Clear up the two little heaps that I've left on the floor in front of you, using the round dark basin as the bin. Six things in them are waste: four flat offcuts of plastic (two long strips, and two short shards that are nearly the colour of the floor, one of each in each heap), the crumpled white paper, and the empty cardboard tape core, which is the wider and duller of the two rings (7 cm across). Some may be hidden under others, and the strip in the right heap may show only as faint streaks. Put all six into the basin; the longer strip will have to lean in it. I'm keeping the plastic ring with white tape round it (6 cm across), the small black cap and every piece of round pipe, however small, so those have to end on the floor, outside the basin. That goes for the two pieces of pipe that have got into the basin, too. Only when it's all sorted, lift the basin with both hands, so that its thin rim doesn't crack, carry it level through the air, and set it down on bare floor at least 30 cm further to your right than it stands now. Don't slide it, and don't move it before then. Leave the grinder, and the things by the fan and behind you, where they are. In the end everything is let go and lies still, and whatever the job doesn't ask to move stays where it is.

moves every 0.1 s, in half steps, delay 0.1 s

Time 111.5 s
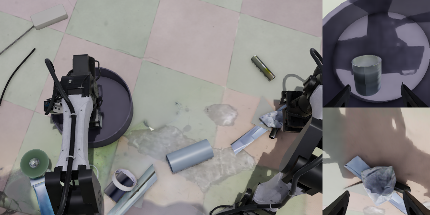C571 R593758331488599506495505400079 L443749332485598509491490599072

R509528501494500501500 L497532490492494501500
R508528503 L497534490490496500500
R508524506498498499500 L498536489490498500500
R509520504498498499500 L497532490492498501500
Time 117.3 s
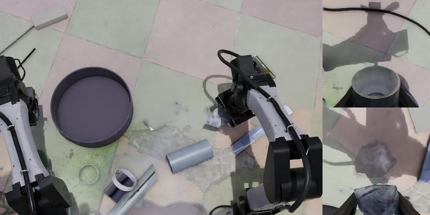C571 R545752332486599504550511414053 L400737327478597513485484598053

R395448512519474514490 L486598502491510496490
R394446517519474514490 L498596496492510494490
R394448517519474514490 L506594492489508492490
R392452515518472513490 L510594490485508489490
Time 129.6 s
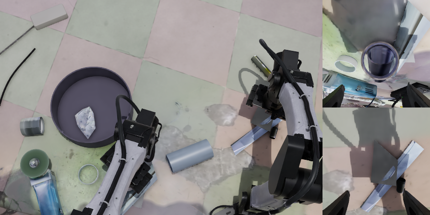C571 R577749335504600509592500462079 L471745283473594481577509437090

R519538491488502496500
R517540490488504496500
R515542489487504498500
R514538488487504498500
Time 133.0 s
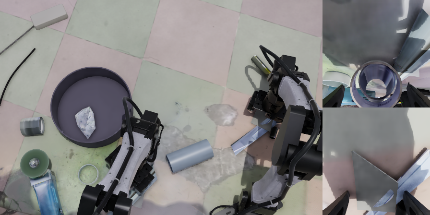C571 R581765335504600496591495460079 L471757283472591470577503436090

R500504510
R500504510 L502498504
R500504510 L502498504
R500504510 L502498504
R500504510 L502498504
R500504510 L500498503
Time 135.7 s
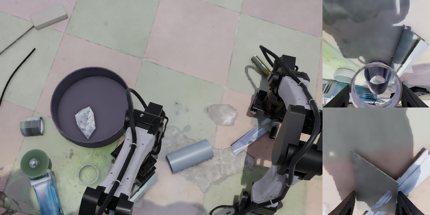C571 R582765335505600496591494460061 L475749290474594477576505435072

R499504509 L504418580531496481490
R499504509 L491438573526498482490
R499504509 L474462573522498484490
R499504509 L467484572519500484490
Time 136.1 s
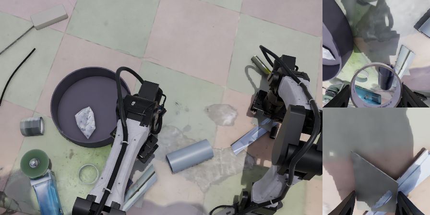C571 R582765335505600496591494460061 L477736304484599494578509439072

R499504509 L463500572515502486490
R499504509 L462506576516502485490
R499504509 L461506581517504483490
R499504509 L461504578519504481490
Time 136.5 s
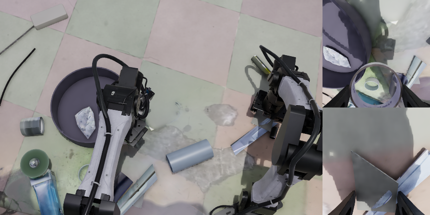C571 R582765335505600496591494460061 L471735315491600503580509441072

R499504509 L459504579519504481490
R499504509 L462504579519504481490
R499504509 L464504580521504481490
R499504509 L465508578521504481490
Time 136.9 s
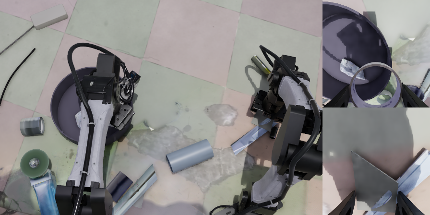C571 R582765335505600496591494460061 L463736328500599513581508442072

R499504509 L462508579521504481490
R499504509 L463508577519504481490
R499504509 L465520576519504481490
R499504509 L468532571520504480490
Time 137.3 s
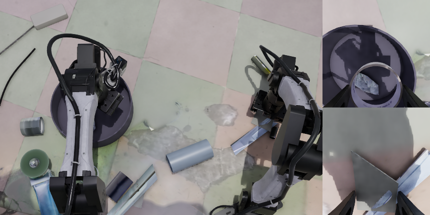C571 R582765335505600496591494460061 L457738341508597524582507443072

R499504509 L475552558520504480490
R499504509 L483564544517504480490
R499504509 L488574523510504483490
R499504509 L496562505502504484490
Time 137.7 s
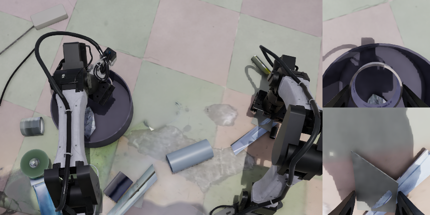C571 R582765335505600496591494460061 L452745353516592537583508444072

R499504509 L501554496497502488490
R499504509 L501550496496502492490
R499504509 L500556493492502494490
R499504509 L497558490491502496490
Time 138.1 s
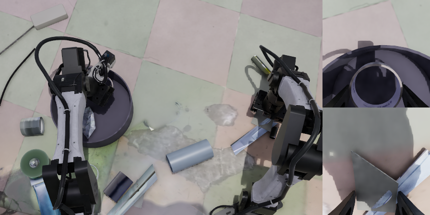C571 R582765335504600496591494460061 L452752354520590537583505444072

R499504509 L497552490491502496490
R499504509 L498544493492500497490
R499504509 L496538495495500496490
R499504509 L496536495
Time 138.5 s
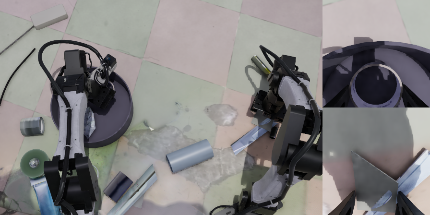C571 R582765335504600496591494460061 L452756354521592534582502443072

R499504509 L496534495495500496490
R499504509 L497536490492500497490
R499504509 L496530492495500496490
R499504509 L495520494
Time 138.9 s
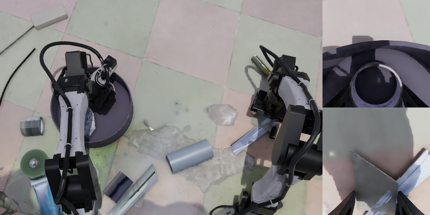C571 R582765335504600496591494460061 L452759354521592534582502443072

R499504509 L495514494
R499504509 L495514494
R499504509 L495514494
R499504509 L496512495
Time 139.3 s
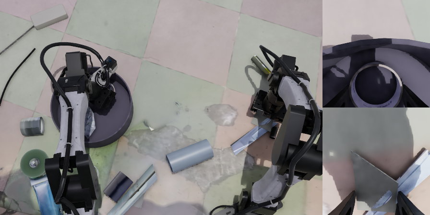C571 R582765335504600496591494460061 L452760354522592533582501443072

R499504509 L498508496
R499504509 L501504498
R499504509 L501502498
R499504509
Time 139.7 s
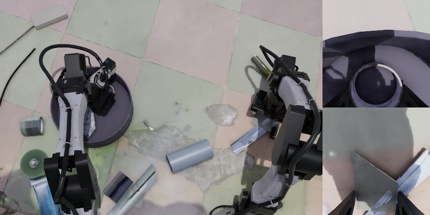C571 R582765335504600496591494460061 L451762353522592533582500443072

R499504509
R489480512508500499490 L500500500499500502514
R478454516514500498490 L500500500499500502513
R458440517518498499490 L500500500500500500510
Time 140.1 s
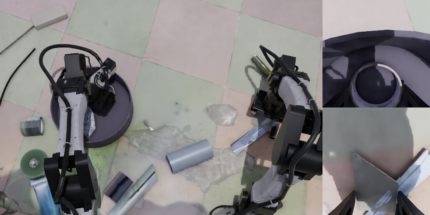C571 R581765335505600496591494459061 L451762353523592533582500443079

R437428518521494498490
R421434514519490501490 L501472498504500501500
R413448508514488505490 L500442497507500500500
R412456505510486507490 L501418496512500501500
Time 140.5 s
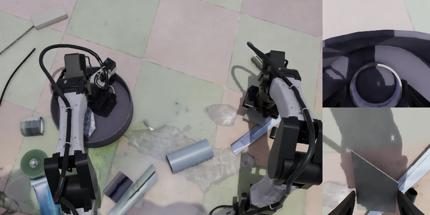C571 R572758338506600503593496464061 L451762353523592532582500443084

R409460503511486508490 L503394485509500504500
R408458507513486509490 L506372472510502507500
R405458508513486509490 L509374457509502509500
R404458507512486511490 L510390445507502510500
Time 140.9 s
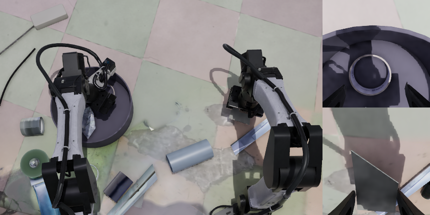C571 R559755337504600505597497474061 L452754349523592531582499443084

R403456508513484512490 L511422427503500512488
R402452513516484512490 L518446417501502513488
R402450513516486512490 L520458418501502513494
R402448513515486513490 L521458421502502511500
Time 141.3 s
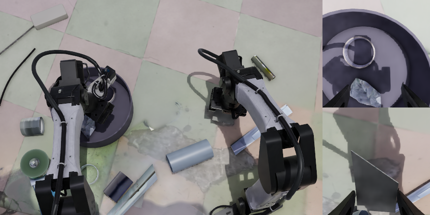C571 R545753337502600507599500485061 L453746336520594528582500443073

R400450511515486513490 L519460420503502512500
R401452510515484513490 L518462421503502512500
R401456507512484514490 L518464421503502512500
R401458507511484513490 L516466420503502512500
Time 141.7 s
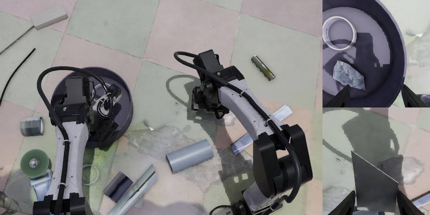C571 R531749337498599512600503495061 L456745321517596524581501441073

R401464507511484513490 L515470422502500511500
R400468504509484511490 L515470422502500511500
R400470501507484510490 L516472420501500513500
R400466504509484511490 L516476417501498513500
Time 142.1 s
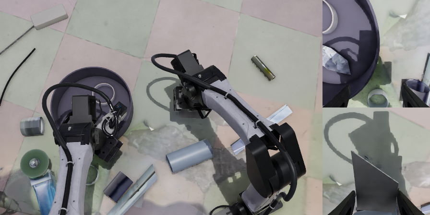C571 R517746338493598516600506506061 L459743308513597521579502439073

R400466504510484510490 L514478416501498513500
R402466503510484510490 L514482413499496512500
R402468503509484509490 L512484415497496510500
R403468501509484509490 L512494415497496510500
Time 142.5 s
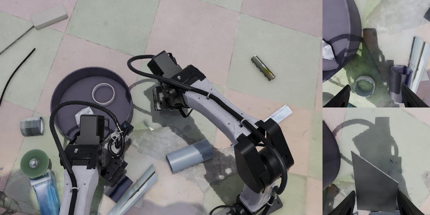C571 R502743338488598519598509517061 L462742294509598518578504438073

R403468501510484507490 L511504417497496510500
R407466499510484507490 L510510418497496510500
R408466500511484508490 L505528439497496510500
R408466500512484507490 L499546460499496512500
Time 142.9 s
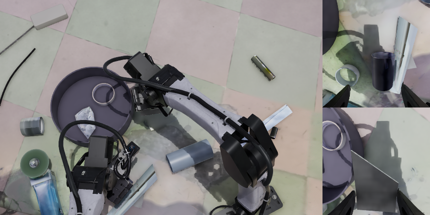C571 R487741339483596521596511527061 L465745280507599514577504437073

R407466499511482505490 L497534480500496510500
R404468499512480504490 L495514489501496508500
R407468499511482505490 L496498499504496505500
R407472499514480505490 L497496500504496505500
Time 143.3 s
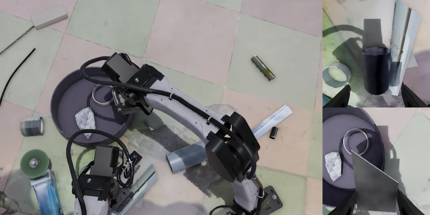C571 R473738339479595523593511536061 L466750276504599512577505437073

R406476496514480505490 L498496499504496505500
R409478496512480504490 L498496499
R415496495513478502490 L497496500
R418512497513478502490 L497494500
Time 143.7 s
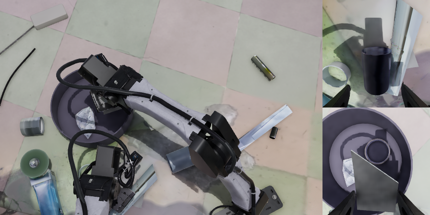C571 R458737340476593526589511545061 L466750276502599512578506437073

R434538496515478503490 L499494502
R445550497515478503490 L500496500
R467556491512480501490
R485552487508484496490
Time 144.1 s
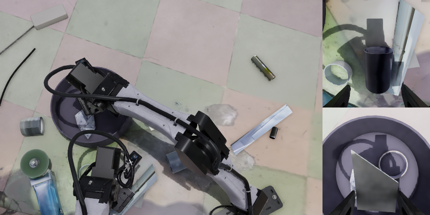C571 R448743341469590530584510554061 L465750276501599514578508438073

R495552484501488491490
R495544484499492492490
R492540487499494494490
R492536487498494496490
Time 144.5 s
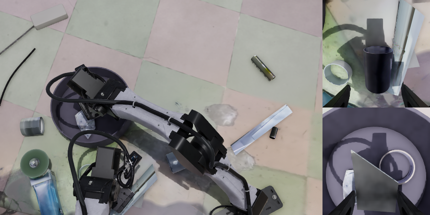C571 R448751341471591530582507557061 L465750276501599514578508438073

R493530485498494496490
R492526487498494496490
R492524487498496496490
R492524487
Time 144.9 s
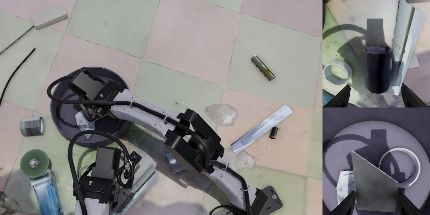C571 R448756341473592529582506557061 L465750276501599514578508438073

R489520487
R489514487498496499490
R492512487
R492508487
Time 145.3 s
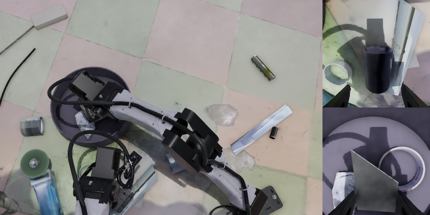C571 R448759341474592528582506557061 L465750276501599514578508438073

R492502487
R489496487
R489496487
R491496489
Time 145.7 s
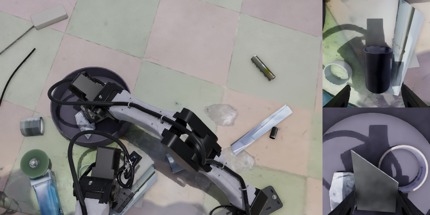C571 R448760340474593528582505557061 L465750276501599514578508438073

R493496492
R495496496
R498496499
R497496500
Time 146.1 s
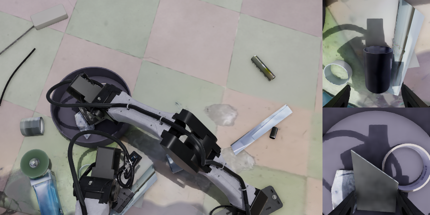C571 R447760339474593527581505558061 L465750276501599514578508438073

R497496500
R497496500
R497496500
R497496500
R497496500
R497496500
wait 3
L500520500493502500500
L502536501487502501500
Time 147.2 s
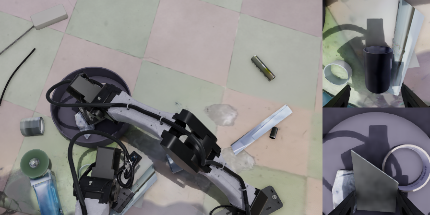C571 R447759339474593527581505559061 L465750276501599514578508438073

L501548498483502503500
L501550496482500501500
L499540494484500501500
L498534496487500501500
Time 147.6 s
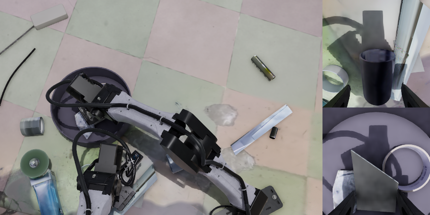C571 R447759339474593527581505559061 L465755277501600509578505437073

L500528497489500502500
L500528497489500502500
L500528497489500502500
L500526497490500500500
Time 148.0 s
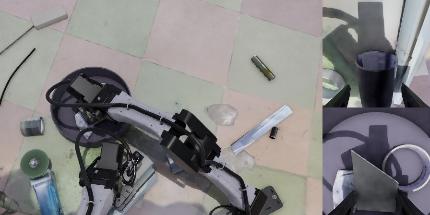C571 R447759339474593527581505559061 L465758277500600504578503437073

L501524498492500501500
L501520498492500501500
L500516497493500500500
L498512499
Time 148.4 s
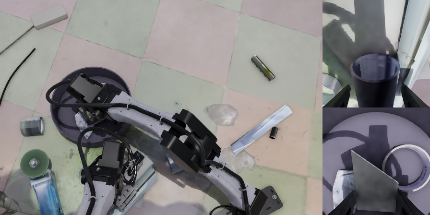C571 R447759339474593527581505559061 L466761276500600502578501437073

L498510499
L498510499
L498510499
L498508499
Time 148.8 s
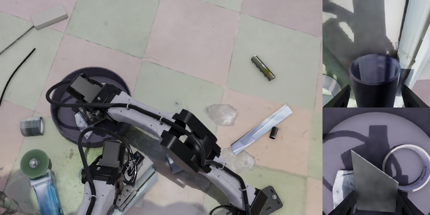C571 R447759339474593527581505559061 L466761276500600501578501437073

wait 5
L502498504
L500498503
L500498503
L500496503
L500498503
L500496503
L500498503
L500498503
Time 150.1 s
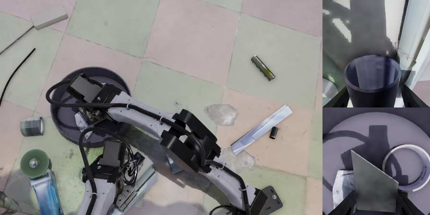C571 R447759339474593527581505559061 L466762276500600499577500437073

L500498503
L500498503
L500498503
L500498503
L500498503
L500498503502500501460
L500498503502500501460
L499498502502500501479
L499498502502500501479
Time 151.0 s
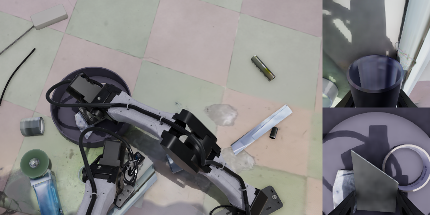C571 R447759339474593527581505559061 L466762276500600500577500437052

L499498502502500501479
hold
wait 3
R502500501500500500514 L494472498508500499490
R502500501500500500513 L490446497518500499490
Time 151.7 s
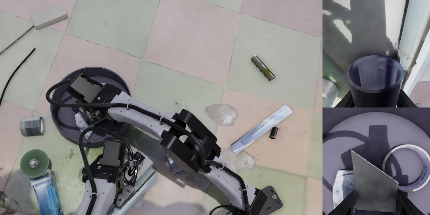C571 R447759339474593527581505559061 L466762276500600500577500437052

R500500500500500500510 L470440483520500500490
L449450465516500502490
R502472501505500504500 L431484442504502505490
R504444501507500508500 L426508429495504506490
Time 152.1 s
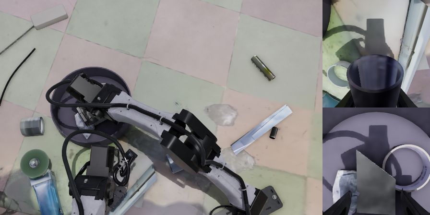C571 R447759339474593527581505559072 L461751277501599516579509439052

R506420499507500510500 L429518428491506509490
R520398497503508512500 L433530432486508505490
R536392494497518510500 L438542435480510503490
R556410494493526510481 L458566445471510496490
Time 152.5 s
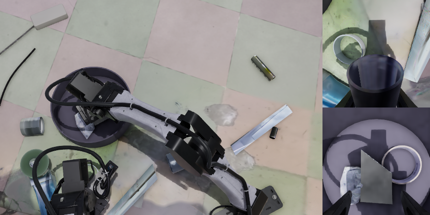C571 R448752338473592528581506558072 L448751269497599515580511441052

R570428496493530510481 L479582455463512493490
R587454496490534507491 L497570463470510493490
R602478495486536505500 L504544468480506493490
R604494494488536503500 L504520474490504497490
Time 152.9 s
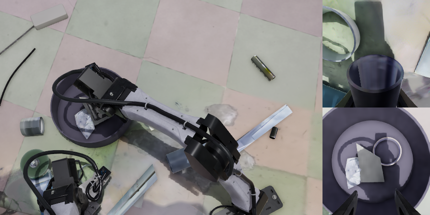C571 R457742336473592528588511547054 L443760266499600503578503438052

R600498491488536503500 L505518476492502497490
R596496491488536506500 L506518478492502497490
R595494492490534507500 L506518478491502496490
R595496492490534507500 L504514481492502497490
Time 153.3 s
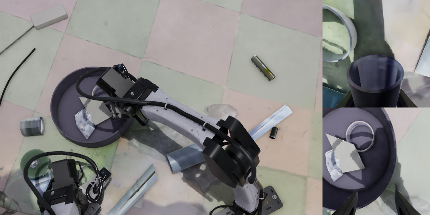C571 R473743334479595525594513531054 L443760265499600502578502437052

R595498492491534506500 L502510487494500498490
R593500491491534506500 L504506491
R594502490492534504500 L504504495
R594502490492536504500 L502502497
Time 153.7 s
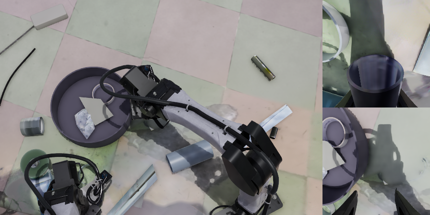C571 R488743332482596523598515514054 L443762263500600500577500437052

R593504488492534504500
R594504487492534504500
R595506485492534504500
R595508485493534502500
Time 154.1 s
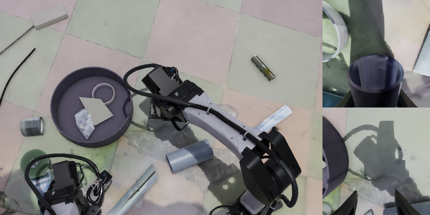C571 R502743331485596521599516497054 L443762263500600499577500437052

R596510483492534501500
R599512480490534500500
R598512477490534500500
R596514476491532499500
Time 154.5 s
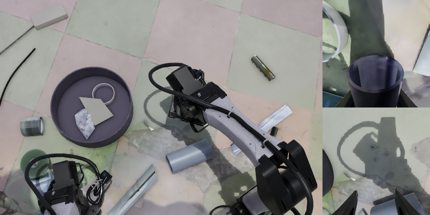C571 R516744330488597520596516479054 L443762263500600499577500437052

R595514475491532499500
R595516475491532499500
R595516475493532500500
R595516475493532500500
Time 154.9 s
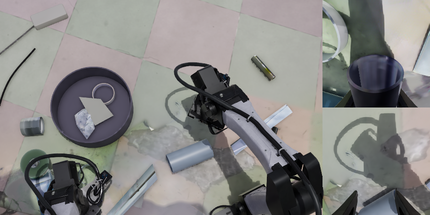C571 R531745328492598519591515462054 L443762263500600499577500437052

R593516474491530499500
R592516473491530499500
R591518470491530499500
R590516469492528497500
